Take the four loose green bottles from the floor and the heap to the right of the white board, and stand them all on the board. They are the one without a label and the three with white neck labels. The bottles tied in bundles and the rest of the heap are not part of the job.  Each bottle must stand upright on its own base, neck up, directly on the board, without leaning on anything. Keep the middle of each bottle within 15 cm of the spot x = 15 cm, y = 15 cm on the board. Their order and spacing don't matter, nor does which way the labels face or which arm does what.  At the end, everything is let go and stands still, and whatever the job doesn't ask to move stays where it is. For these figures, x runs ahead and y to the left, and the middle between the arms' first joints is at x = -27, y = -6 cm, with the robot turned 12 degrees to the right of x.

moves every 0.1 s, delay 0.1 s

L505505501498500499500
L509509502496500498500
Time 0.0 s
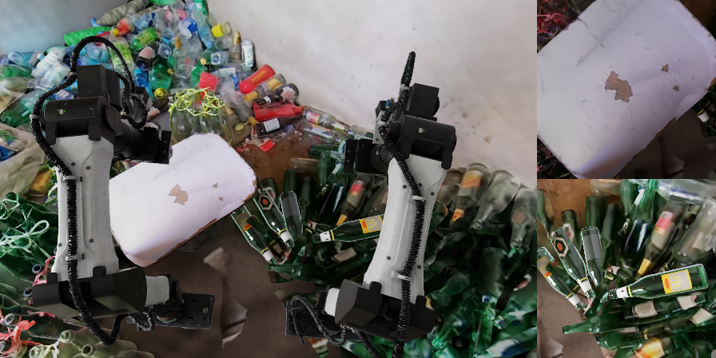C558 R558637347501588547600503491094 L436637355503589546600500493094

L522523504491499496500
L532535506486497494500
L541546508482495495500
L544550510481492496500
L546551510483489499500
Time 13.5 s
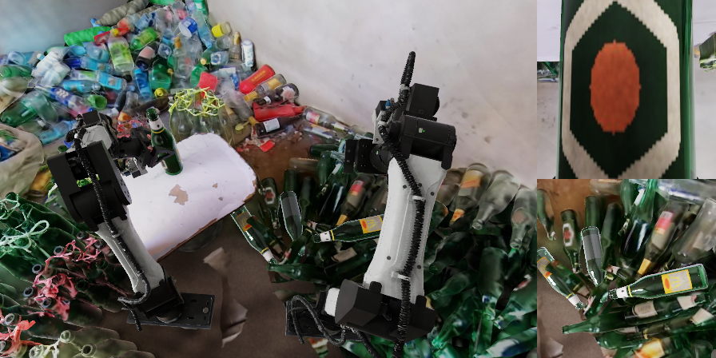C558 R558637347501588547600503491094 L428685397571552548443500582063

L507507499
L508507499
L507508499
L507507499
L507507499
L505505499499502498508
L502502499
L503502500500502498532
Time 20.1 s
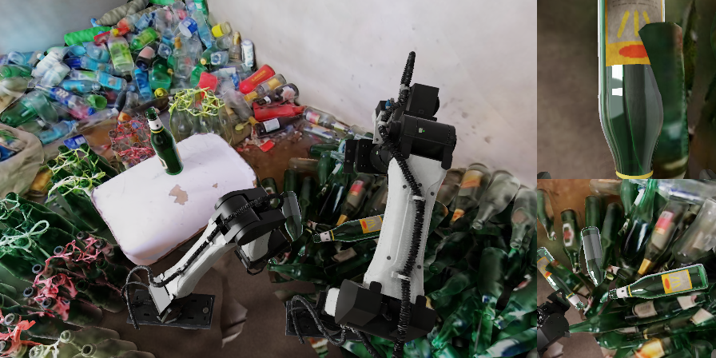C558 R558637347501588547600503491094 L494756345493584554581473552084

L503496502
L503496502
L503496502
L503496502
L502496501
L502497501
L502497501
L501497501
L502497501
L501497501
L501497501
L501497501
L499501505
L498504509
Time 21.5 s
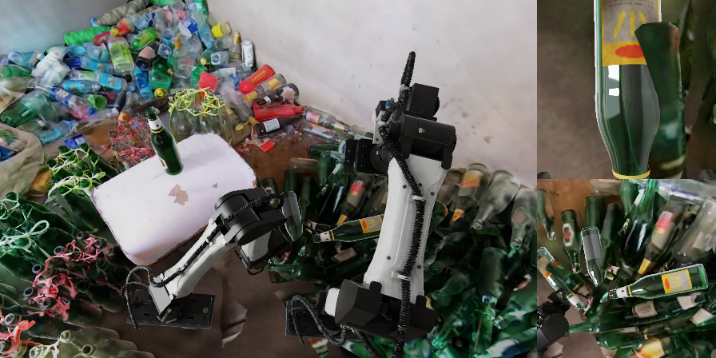C558 R558637347501588547600503491094 L494756346494583555581473551084

L495511517501499500500
L493519521
L494524525
L496523527501501499500
L503523525501502498500
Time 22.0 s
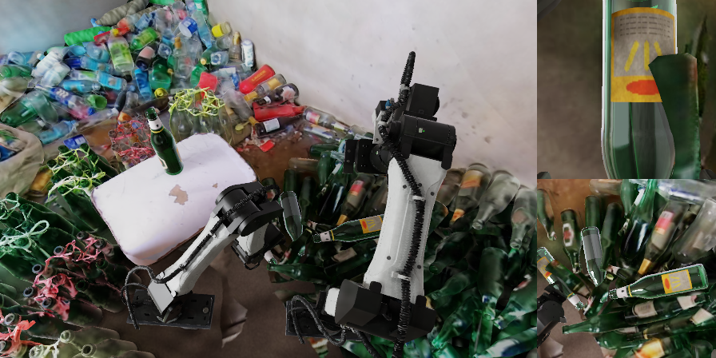C558 R558637347501588547600503491094 L489761353490583555580474554084

L507524521501503497500
L510523517500503497500
L509522514500503497500
L508518512499502497500
L507516511499502497500
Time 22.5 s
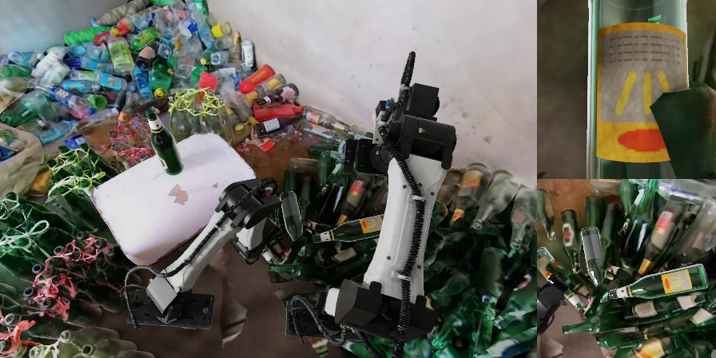C558 R558637347501588547600503491094 L488769359489582556580474553084

L507513508499502497500
L507511506499502497500
L506509503499502497500
L507507502499502497500
L506506502499501497500
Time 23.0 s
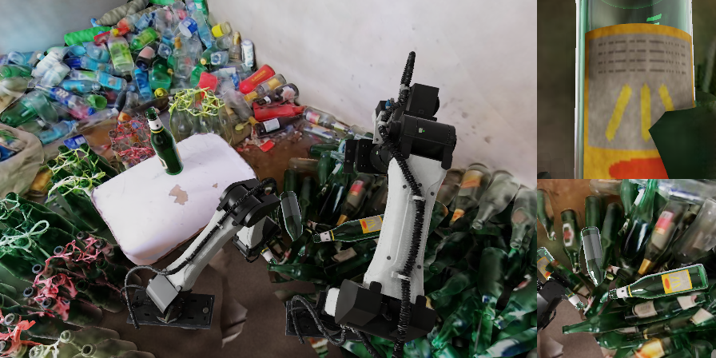C558 R558637347501588547600503491094 L489773362490582556581474553084

L507505502499501497500
L507505502499501497500
L506505501499501497500
L506505501499501497500
L505505501499501497500
L505505501499501497500
L505505501499501497500
L506505500499501497500
L506506500499501497500
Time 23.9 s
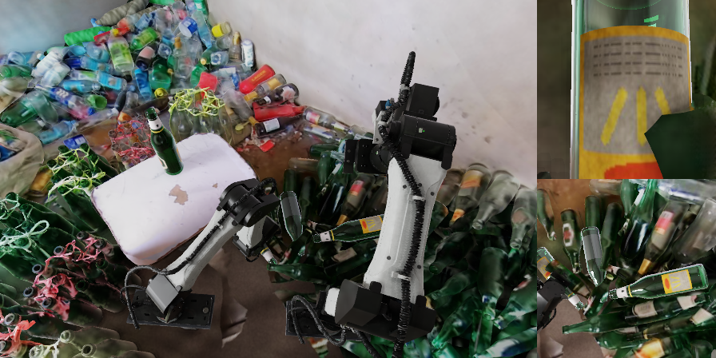C558 R558637347501588547600503491094 L489773363491582557581473553084

L505505500
L505503501
L505502501
L505502501
L505502501
L505502501
L504502501
L504502501
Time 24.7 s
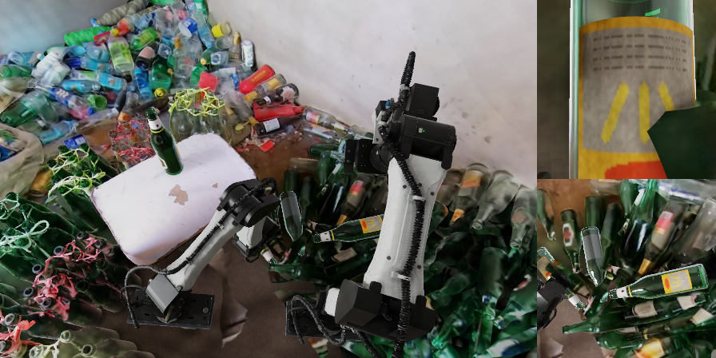C558 R558637347501588547600503491094 L489774362492582556581472552084

L503502501
L502502500
L501502500
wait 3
L501501500500500500486
L501501500500500500486
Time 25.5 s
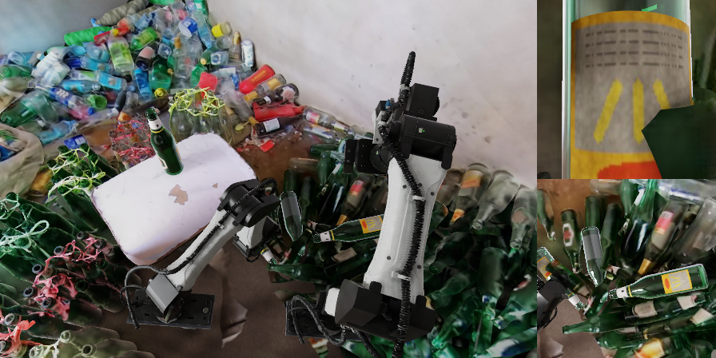C558 R558637347501588547600503491094 L490774363493583556581472552084

L501501501500500500486
L501501501500500500493
L500501500500500500488
L499502499499500500490
L499501499499500500460
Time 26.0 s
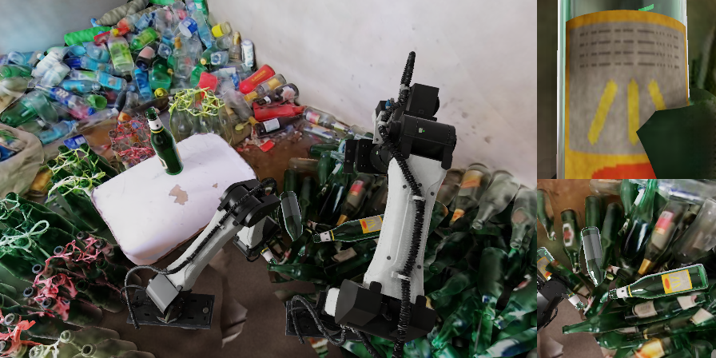C558 R558637347501588547600503491094 L491774363493582556580471552065

L499501499499500500460
L499501499499500500460
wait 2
L496496498
L493491496
L490479492
L488467489500501502490
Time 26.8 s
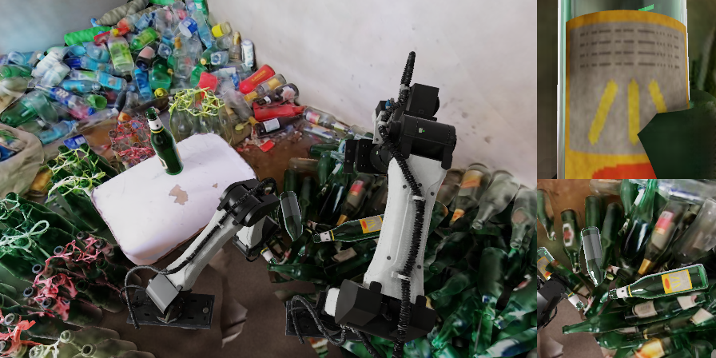C558 R558637347501588547600503491094 L490774363494583556580470552064

L492453487500499501490
L500444492502498499490
L517448500503492489490
L534453510505486479490
L546461508502482473490
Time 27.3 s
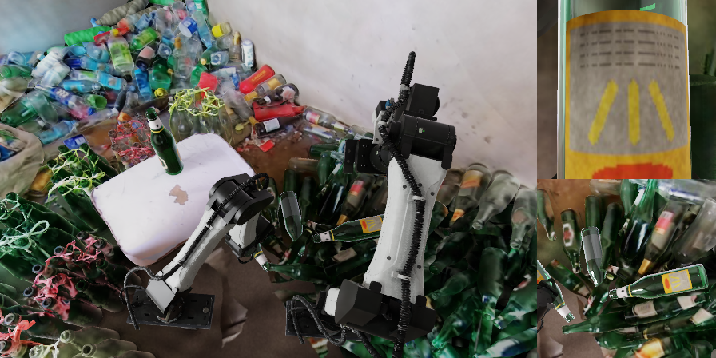C558 R558637347501588547600503491094 L486763356494586550579473556064

L550466501498481470490
L558461493493482470490
L567451489491484469490
L576441479487491470490
L576436470484496473490
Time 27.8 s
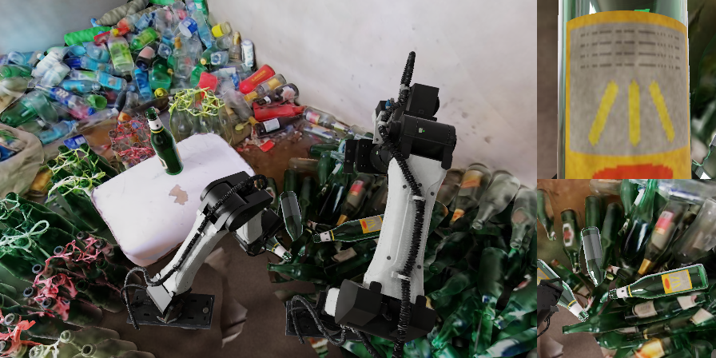C558 R558637347501588547600503491094 L500754352509590542555461574064

L557431468480498479490
L541429465476501485490
L520425464472501488490
L507423465469500489490
L491425470467496488490
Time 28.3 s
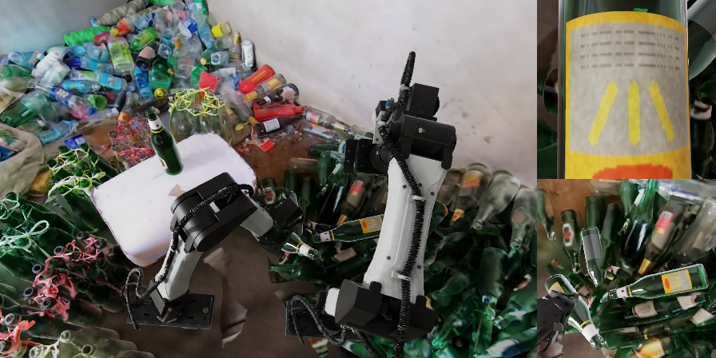C558 R558637347501588547600503491094 L518733339529595515548472583064

L480428476465491489490
L473434481466487488490
L472437482466486487490
L472439483468483485490
L473439485470482484490
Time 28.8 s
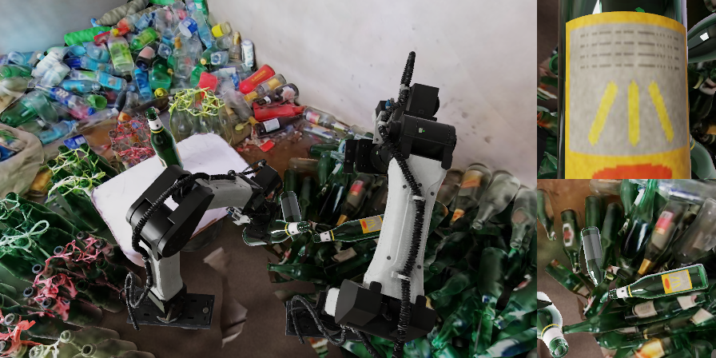C558 R558637347501588547600503491094 L506714337538591486531502595064

R499505503498499500500 L474439487472480483490
R497510505496499501500 L476439489473479482490
R493525513490498501500 L476440492475477481490
R488539520484496502500 L475441493476475481490
R484554526480495501500 L474441495479474480490
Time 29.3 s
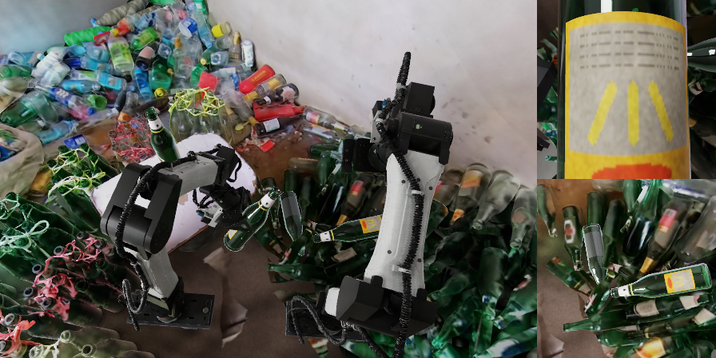C558 R557640349499590543600504494094 L491702340555579475502528596064

R484562528478496500500 L473440497480473480490
R484564528479497497500 L472441500483471479490
R484563529481498495500 L470441503485470479490
R485564528483498493500 L466442506490469479490
R485564528484498492500 L463441510493469479490
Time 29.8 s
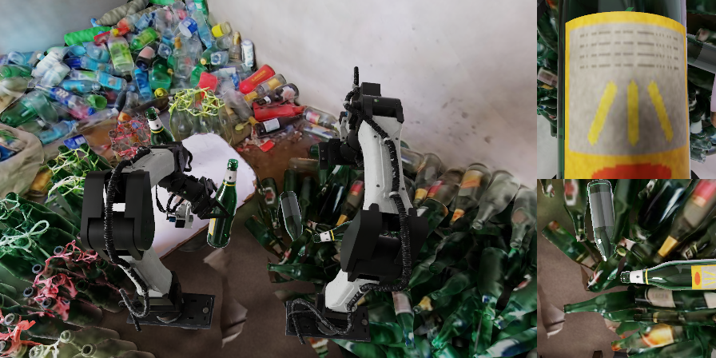C558 R549663361495599516600505502094 L473691346573567489472545584064

R485564527486498491500 L459443514499470481490
R485564528488498491500 L457444517504471482490
R485561529492498490500 L454448519512474487490
R485558531495498489500 L453450521517477490490
R484557532498498488500 L452453522521481494490
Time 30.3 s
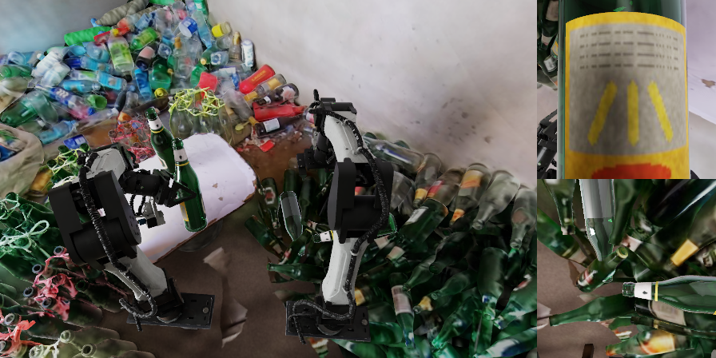C558 R541690371503600496600498508094 L448682356577559522444548568064

R484557533500498488500 L451455526526484498490
R484559532501499488500 L448459530529487503490
R484560531502499488500 L446464532531489506490
R483561530503499488480 L448471534531493508490
R482561529505498488480 L450478535532496509490
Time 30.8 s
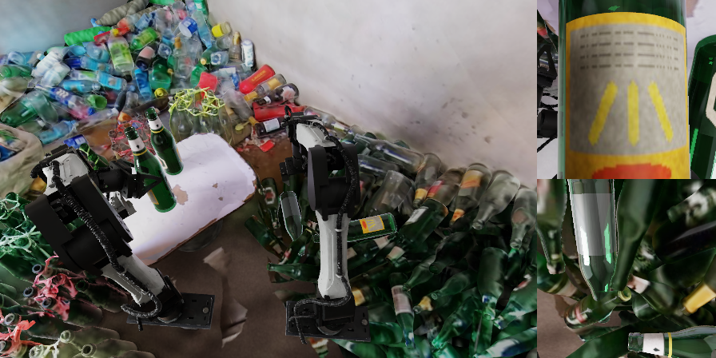C558 R533714383514599494598487513090 L423677365564557552426526562064

R481561527506498488489 L465488531527500508490
R480562526507498489500 L478493526524502506490
R481557522507498489500 L493494519519503502490
R481552518507498490500 L503496513516504499490
R487542512506499492500 L508498507513503496490
